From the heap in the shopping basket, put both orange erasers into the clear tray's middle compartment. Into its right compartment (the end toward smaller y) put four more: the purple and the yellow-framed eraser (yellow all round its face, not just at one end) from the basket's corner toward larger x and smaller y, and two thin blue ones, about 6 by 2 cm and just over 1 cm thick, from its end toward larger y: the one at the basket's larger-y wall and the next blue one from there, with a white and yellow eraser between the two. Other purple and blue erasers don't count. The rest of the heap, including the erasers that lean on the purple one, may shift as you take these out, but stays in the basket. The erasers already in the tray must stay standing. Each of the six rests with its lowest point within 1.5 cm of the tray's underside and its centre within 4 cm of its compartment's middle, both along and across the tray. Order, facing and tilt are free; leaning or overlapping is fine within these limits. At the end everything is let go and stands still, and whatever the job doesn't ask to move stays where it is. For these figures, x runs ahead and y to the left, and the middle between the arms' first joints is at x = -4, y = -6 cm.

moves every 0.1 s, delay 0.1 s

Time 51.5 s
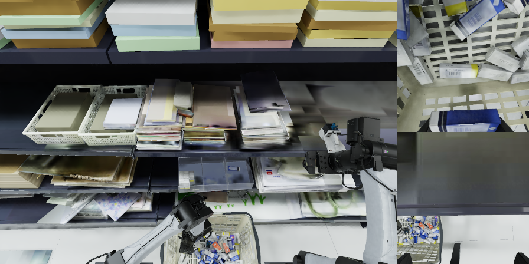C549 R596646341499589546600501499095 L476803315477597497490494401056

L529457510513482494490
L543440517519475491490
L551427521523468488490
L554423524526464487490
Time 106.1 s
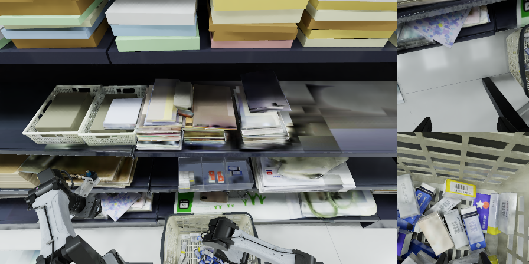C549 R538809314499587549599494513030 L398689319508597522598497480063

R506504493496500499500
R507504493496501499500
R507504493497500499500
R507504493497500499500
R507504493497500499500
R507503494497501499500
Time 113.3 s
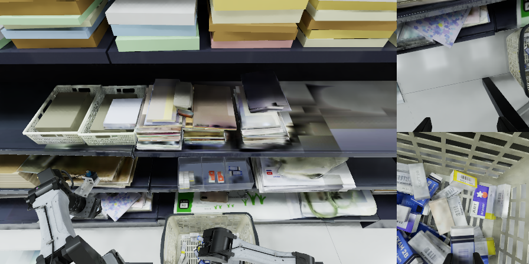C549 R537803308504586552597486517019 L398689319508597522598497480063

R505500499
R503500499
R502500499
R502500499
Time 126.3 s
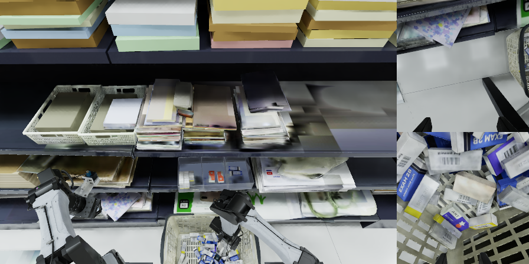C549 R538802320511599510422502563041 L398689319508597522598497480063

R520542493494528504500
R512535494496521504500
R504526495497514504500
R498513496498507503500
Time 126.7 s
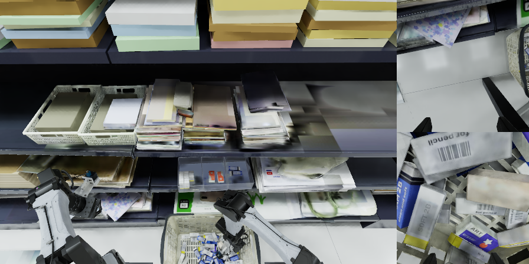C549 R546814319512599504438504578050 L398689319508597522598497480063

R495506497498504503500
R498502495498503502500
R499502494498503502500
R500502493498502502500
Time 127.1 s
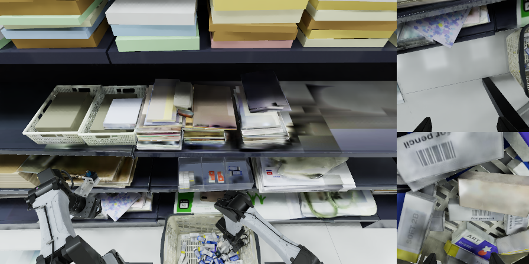C549 R545816320510599504440503580050 L398689319508597522598497480063

R500502493497502501500
R501502493497502501500
R501502492497502501500
R501502492497502501500
R501502491497502501500
R502502492497502501500
R502502492497502501500
R501502492497502501500
R500510494497501501500
R499519495498499502500
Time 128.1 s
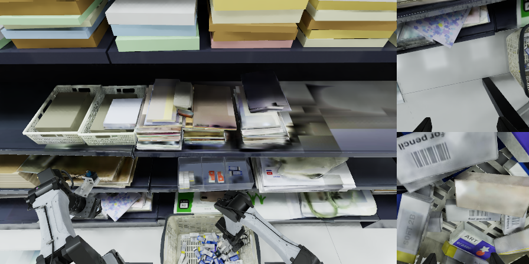C549 R544816320510599505441502580050 L398689319508597522598497480063

R500523495
R502521493497499501500
R502512492497500501500
R500506494497500501500
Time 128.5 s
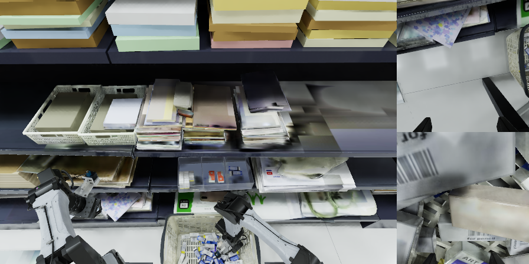C549 R544822320509599505440501580050 L398689319508597522598497480063

R500506494497492501500
R500506494497483501500
R501506494496478500500
R501506494497476500500
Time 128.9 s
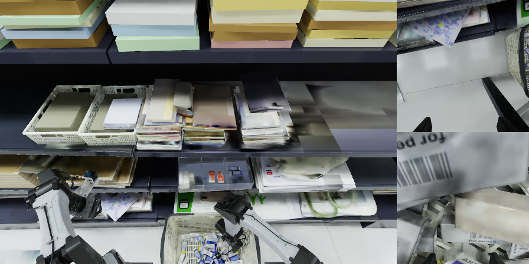C549 R544822320509600504433503575050 L398689319508597522598497480063

R502506495498482500500
R503505495498488500500
R503503498500494499500
R503499500500497499500
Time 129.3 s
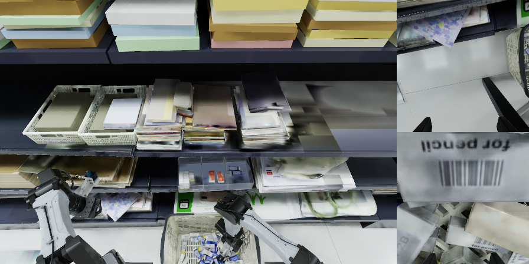C549 R543822320508600504422504563050 L398689319508597522598497480063

R503499500
R502499499
R502499499
R502499499
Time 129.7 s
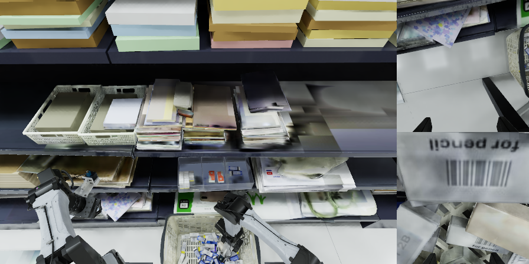C549 R543822321508600504421504561050 L398689319508597522598497480063

hold
R504501500
R507503500500502499500
R506503500
R506503498
R506503498
R506502498
R504501499
R502499501
R502499501
R502499501
R502499501
R502499501
R502499500
R502499501
R502499501
R502499500
R502499501
R502499500
R502499501
R502499500
R502499501
R506502499
R509505497499502499500
R509505497499502499465
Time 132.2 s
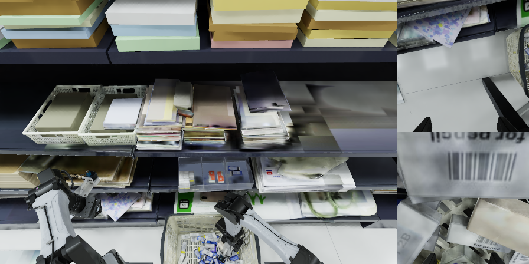C549 R543822321509600504421504561050 L398689319508597522598497480063

R508505497499502499465
R506504499500502499480
R506504499500502499481
R506504499500502499481
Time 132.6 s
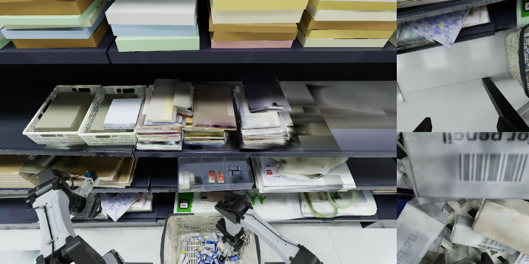C549 R544823320509600503421505562034 L398689319508597522598497480063

R506504499
R503502503501501500490
R499499507502501501490
R497490507
R496481506502502501490
R493469505502502501490
R491458503
R488452499
R487450495501501499490
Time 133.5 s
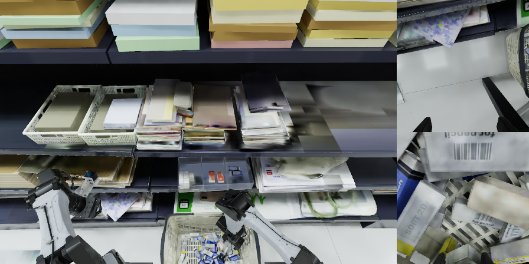C549 R544814321508600504423504563034 L398689319508597522598497480063

R485457494
R483465495
R488479496500499501490
R493490495
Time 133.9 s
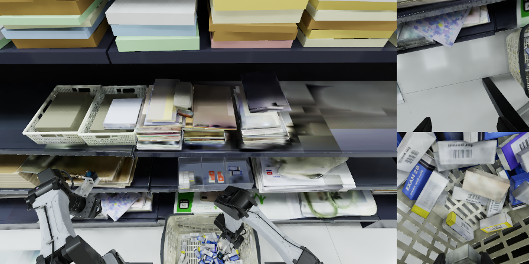C549 R541802320510599505423504564034 L398689319508597522598497480063

R496495494
R495495495
R495495496
R495495496
R495495496
R494495496
R494496496
R494496496
R494495496
R494495496
R494495496
R494495496
R494495496
R496485496500502501490
R497475497500507501490
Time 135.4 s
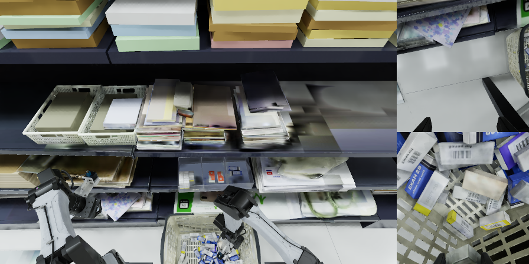C549 R541801320510599505423505564034 L398689319508597522598497480063

R500452500500517502490
R500435505501526503490
R502421507503533504490
R505418508503538505490
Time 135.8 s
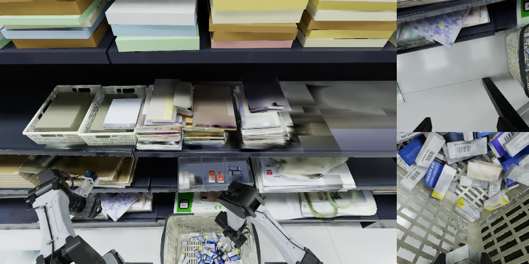C549 R543786319511599504434504575034 L398689319508597522598497480063

R509419507503540506490
R510420508503541507490
R509421510505542511490
R508423512506542514490
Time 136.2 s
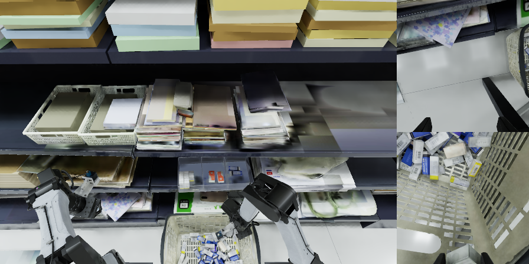C549 R545759324505599509468493594033 L398689319508597522598497480063

R507421514509540519490
R505419516512537523490
R504415514516532527490
R504413511519528530490
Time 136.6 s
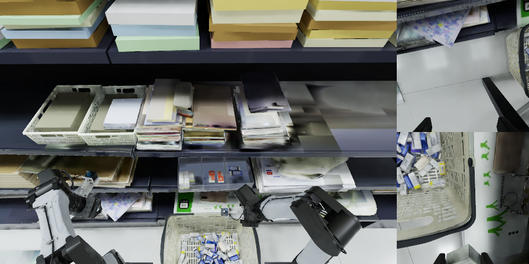C549 R549732331492596525510475596033 L398689319508597522598497480063

R506410505522522533490
R507408503524517535490
R506422502520513532490
R504438503515509528490
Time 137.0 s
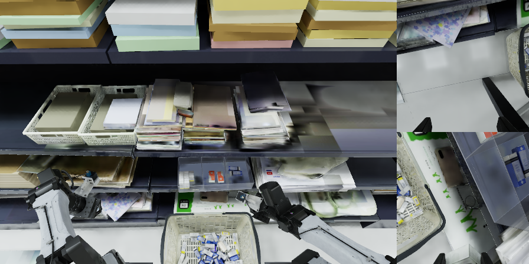C549 R553701334473579555543458580033 L398689319508597522598497480063

R492461513509504521490
R481472524506501516490
R475477529506499512490
R474471533509498511490
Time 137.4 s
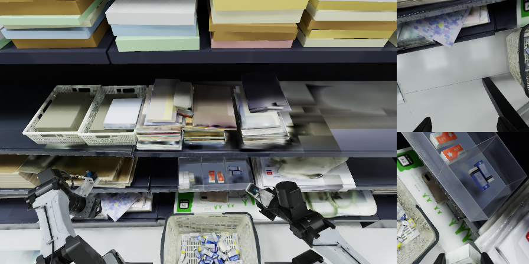C549 R555694336467571562557462573033 L398689319508597522598497480063

R476467530512498510490
R477465526513497510490
R481473518511497508490
R485480512508497507490
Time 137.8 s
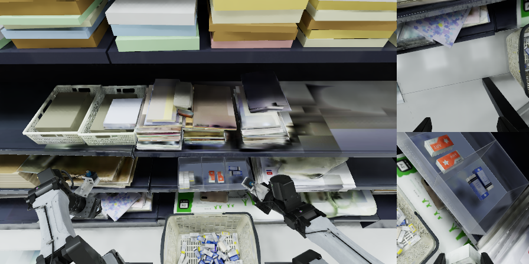C549 R552694341466571562558463573033 L398689319508597522598497480063

R486481510508497507490
R487481509508497507490
R487481509508497506490
R487482509507497506490
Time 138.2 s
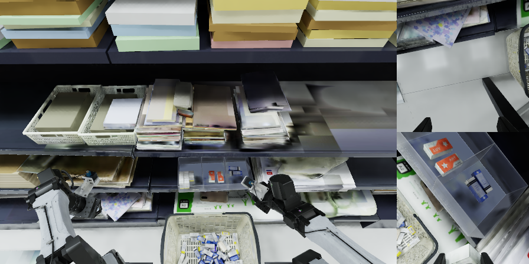C549 R552693342466570563558463573033 L398689319508597522598497480063

R487482509507497506490
R487482509507497506490
R487481509507497506490
R487481509507497506490
R487481509508497506490
R487481509508497506490
R487481509508497506490
R487481509508497506490
R488481508507497506490
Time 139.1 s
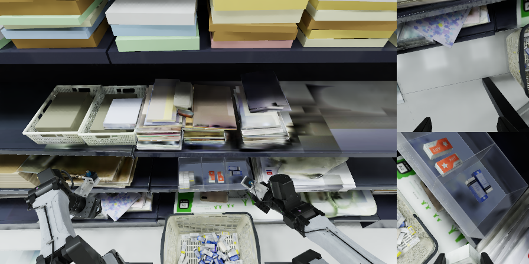C549 R551693342466570563558463573033 L398689319508597522598497480063

R489483508507498506490
R492485506505499505490
R493486506505499504490
R494488505504499503490
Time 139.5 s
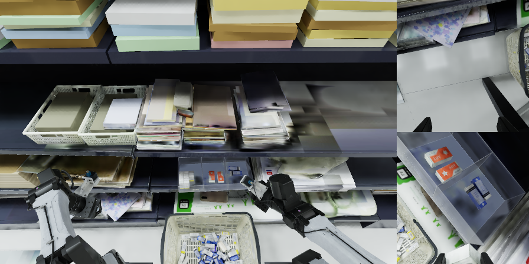C549 R550692343463568564558463573033 L398689319508597522598497480063

R494488505504499503490
R495488505504499503490
R495488506504499503490
R495488505504499503490
R495488506504499503490
R495488506505499503490
R495488506505499503490
R495488506504499503490
R496488505504499503490
R496489505504499503490
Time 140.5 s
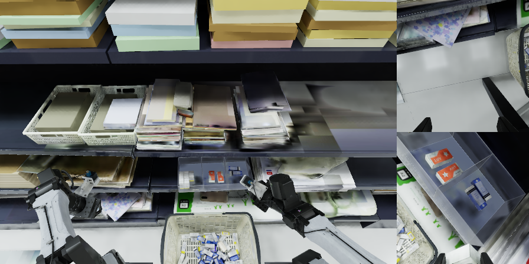C549 R549692343463567564558463573033 L398689319508597522598497480063

R496489505504500503490
R496489505504500503490
R496489505504500503490
R496489505504500502490
R496489505504500502490
R497489505504500502490
R497489506504500502490
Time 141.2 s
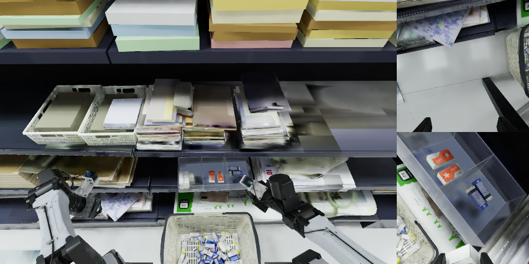C549 R549692342462567564558463573033 L398689319508597522598497480063

R497489506504500502490
R491483516506499503490
R484477527508498504490
R476475539509497505490
R471473546511496506490
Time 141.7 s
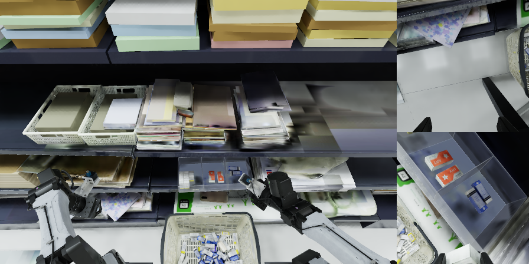C549 R548692346462568563557463573033 L398689319508597522598497480063

R470478545508500510490
R472482542506503513490
R478489532502508517490
R484494524499511519490
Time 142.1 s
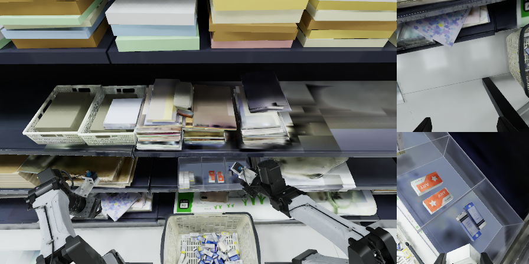C549 R542691356460565564559465573033 L398689319508597522598497480063

R488499516497513520490
R490503513495514520490
R491505511495514519490
R493508509494514518490
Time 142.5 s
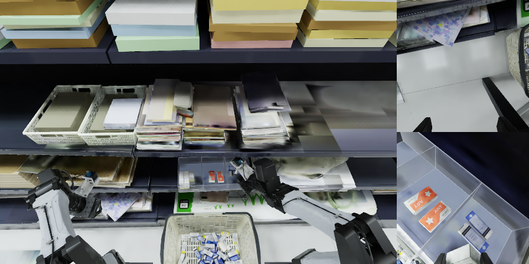C549 R538694361458563566573481565033 L398689319508597522598497480063

R494508509494513517490
R495507510494513517490
R495506510495513516490
R495506510496513516490
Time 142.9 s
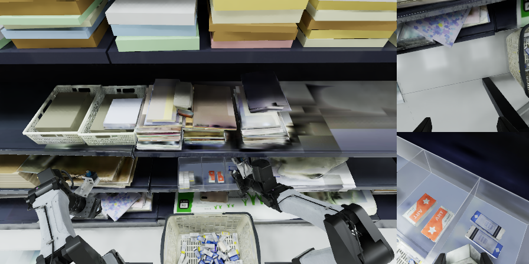C549 R537699363458562566583497556033 L398689319508597522598497480063

R496504508497510513490
R497502507498508510490
R498498506500505507490
R498497505502504505490
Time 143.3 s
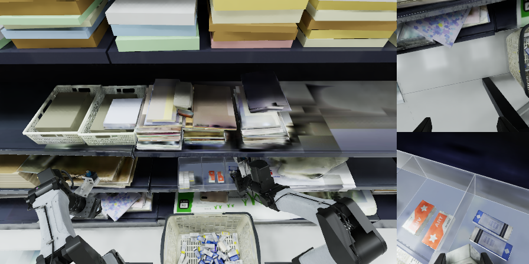C549 R536701364457562566587509548033 L398689319508597522598497480063

R498497504502502503514
R499497504502501502507
R499498502502501501505
R499499502
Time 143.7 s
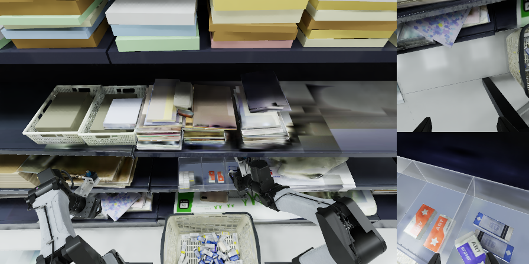C549 R535701364457560567588512546041 L398689319508597522598497480063

R499499503
R499499502
R499499502
R500501501501500500500
R501502500500500499500
R500502500
R501502500
hold
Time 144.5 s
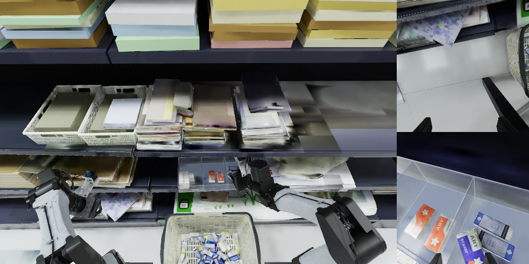C549 R535701364457560567588512546040 L398689319508597522598497480063

hold
R501488500505497496500
R501475500509493492500
R502469499512489489500
R501464500514487487500
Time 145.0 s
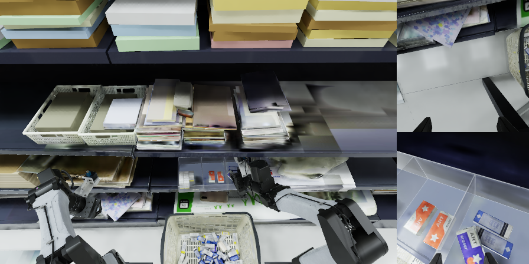C549 R536700363457561566587508549040 L398689319508597522598497480063

R502469500514487485500
R504475499513487483500
R506479496513485481500
R506479494514484479500
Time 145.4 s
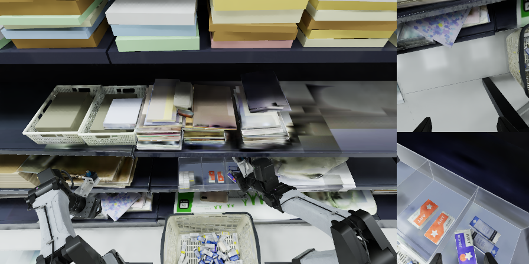C549 R537693362457560567580491559040 L398689319508597522598497480063

R507476493515482479500
R509473492516482479500
R518476475512484482500
R525480458508487486500
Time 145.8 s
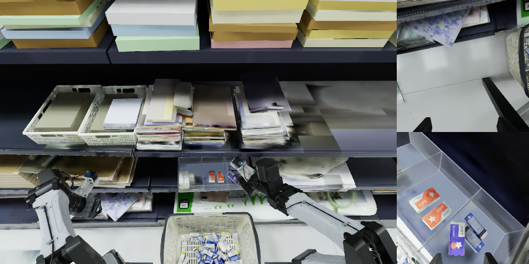C549 R539689358457561567565470570040 L398689319508597522598497480063

R509502454504501486514
R489529456501514484514
R472560468498523485508
R480572482500534488500
